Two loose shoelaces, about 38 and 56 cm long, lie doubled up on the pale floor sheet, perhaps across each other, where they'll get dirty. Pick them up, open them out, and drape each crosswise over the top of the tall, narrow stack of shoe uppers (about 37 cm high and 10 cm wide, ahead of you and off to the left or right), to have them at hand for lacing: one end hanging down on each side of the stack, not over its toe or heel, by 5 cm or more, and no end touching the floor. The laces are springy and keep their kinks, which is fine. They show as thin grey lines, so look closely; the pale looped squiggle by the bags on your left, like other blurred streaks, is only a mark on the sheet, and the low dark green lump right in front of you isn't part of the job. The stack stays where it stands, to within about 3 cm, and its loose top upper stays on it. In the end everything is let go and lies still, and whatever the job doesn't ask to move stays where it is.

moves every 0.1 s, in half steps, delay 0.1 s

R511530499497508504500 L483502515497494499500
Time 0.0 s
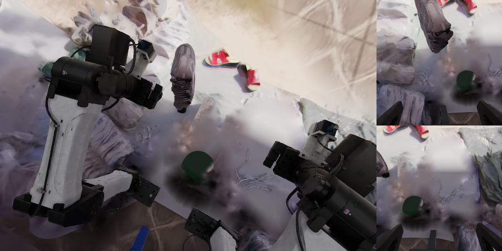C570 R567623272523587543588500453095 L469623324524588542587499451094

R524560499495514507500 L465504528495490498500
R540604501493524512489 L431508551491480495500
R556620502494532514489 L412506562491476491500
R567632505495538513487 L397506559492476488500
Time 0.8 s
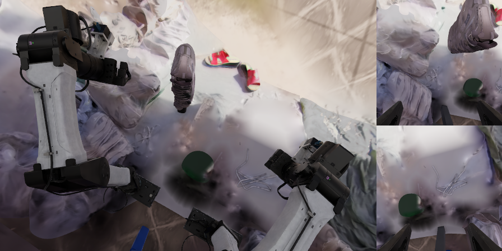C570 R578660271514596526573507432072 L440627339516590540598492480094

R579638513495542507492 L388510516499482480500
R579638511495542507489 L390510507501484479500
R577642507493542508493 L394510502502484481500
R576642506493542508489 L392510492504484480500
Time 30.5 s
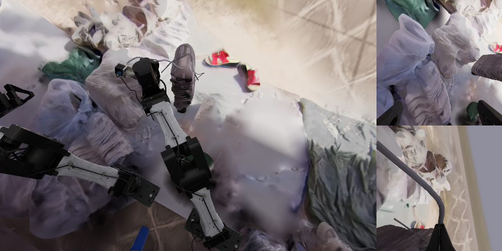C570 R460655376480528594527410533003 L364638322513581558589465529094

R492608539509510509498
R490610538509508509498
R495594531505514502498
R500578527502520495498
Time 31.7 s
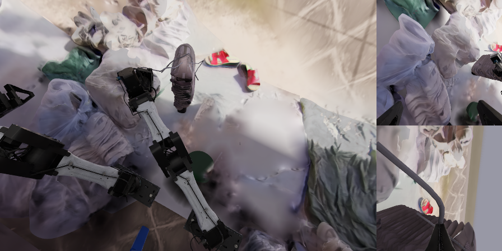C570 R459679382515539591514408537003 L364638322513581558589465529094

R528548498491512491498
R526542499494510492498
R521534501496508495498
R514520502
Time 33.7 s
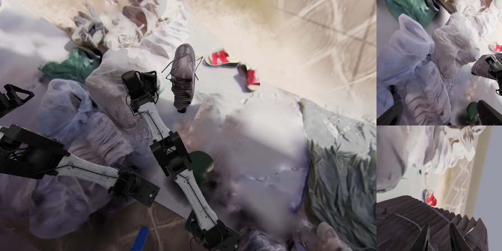C570 R462686381522543588511409541027 L364638322513581558589465529094

R492482470
R486464443
R491406431500502504500
R480314441511504514500
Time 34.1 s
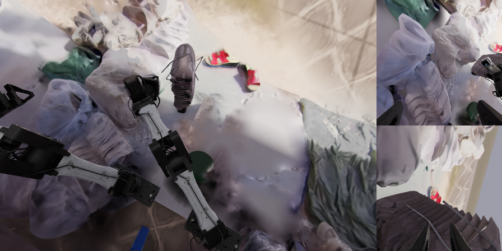C570 R464692375524548584509412547027 L364638322513581558589465529094

R479242457520506524500
R493228457519508526500
R527262454510512526500
R554304447501514526500
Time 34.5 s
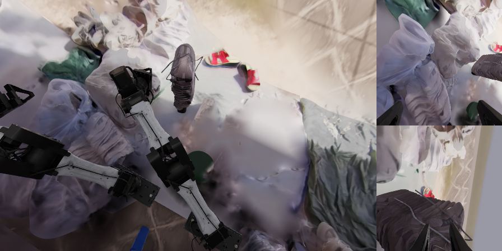C570 R461662370521544587519410540027 L364638322513581558589465529094

R591370445495518540500
R618410450493522554500
R654444459495528569500
R667458468499530576500
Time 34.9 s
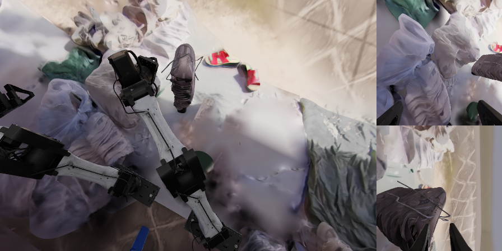C570 R473643365521548585540416537027 L364638322513581558589465529094

R661468469502530581500
R646464472506526586500
R634456473511524588500
R629452473513524587500
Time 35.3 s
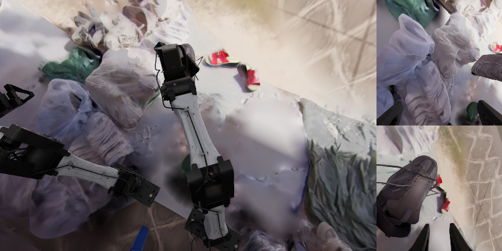C570 R504643362520558579574438527027 L364638322513581558589465529094

R624450476514522584500
R619452476513520582500
R595460476513514574500
R575462477512510565500
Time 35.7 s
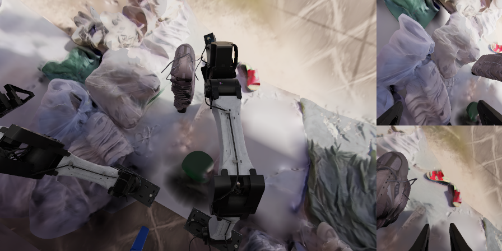C570 R531641360512561578595471508027 L364638322513581558589465529094

R544466476509504551500
R522462481508500540500
R497462484509496527500
R484462485508494516500
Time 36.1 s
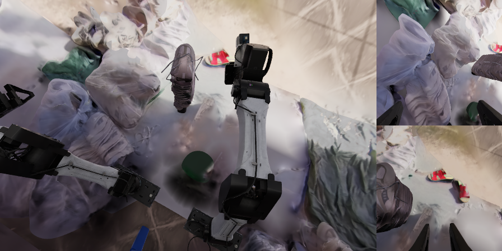C570 R544641358505562579600494499027 L364638322513581558589465529094

R479462488506494508500
R482462486507494505500
R485462487506494504500
R486462489507494501500
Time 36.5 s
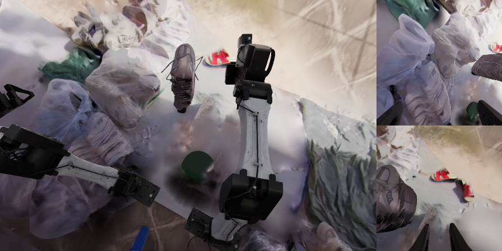C570 R544641358502562579600499499027 L364638322513581558589465529094

R488462488507496501500
R493466490506496499500
R495478494
R496496497
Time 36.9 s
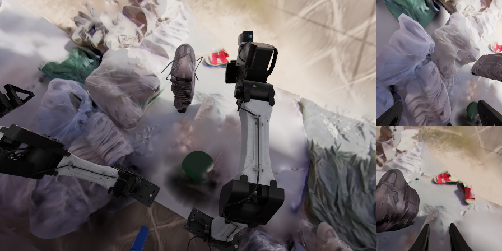C570 R542635357500559581600500501027 L364638322513581558589465529094

R500510500
R501512502
R501512502
R502510504
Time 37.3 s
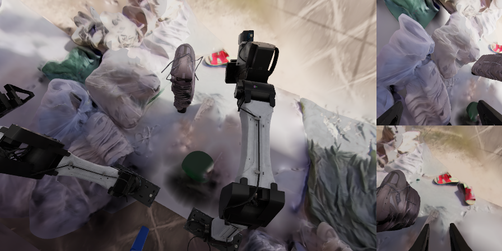C570 R542635356499559581600500501027 L364638322513581558589465529094

R502510504
R502510504
R501508502
R502508504
R501508502
R501508502
R501508502
R501508502
R501508502
R501508502
R501504502
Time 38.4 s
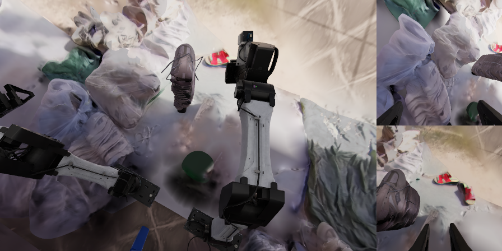C570 R542635356499559581600500501027 L364638322513581558589465529094

hold
hold
hold
hold
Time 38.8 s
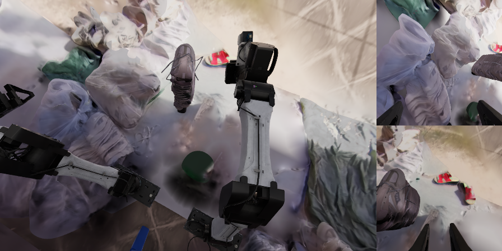C570 R542636356499559580600500501027 L364638322513581558589465529094

hold
hold
hold
hold
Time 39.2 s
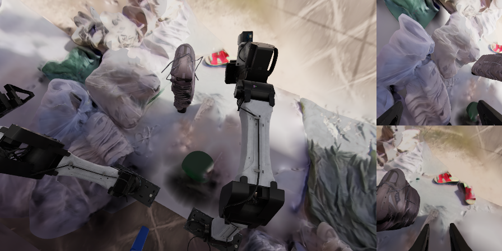C570 R542636356499559580600500501027 L364638322513581558589465529094

hold
hold
hold
hold
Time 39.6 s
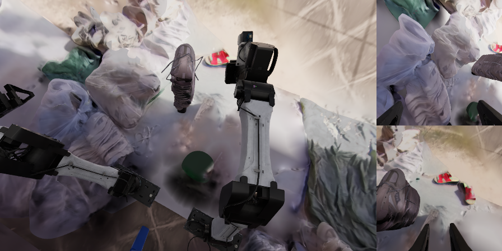C570 R542636356499559580600500501027 L364638322513581558589465529094

hold
hold
hold
hold
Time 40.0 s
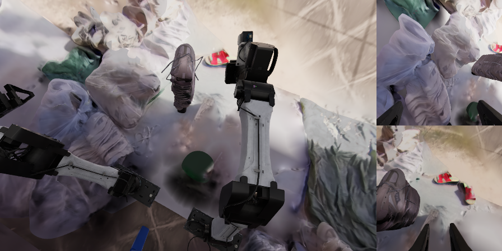C570 R542636356499559580600500501027 L364638322513581558589465529094

done
